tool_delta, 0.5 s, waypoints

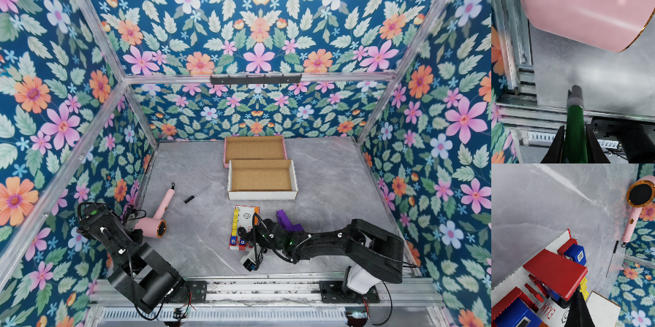R -16 858 288, -73 61 30, -57 -79 22, 0. L -409 791 227, 0 100 -2, 99 1 13, 20. Camera 910, -1 79 61, 100 2 0

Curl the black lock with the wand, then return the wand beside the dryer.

L505480508498503505480
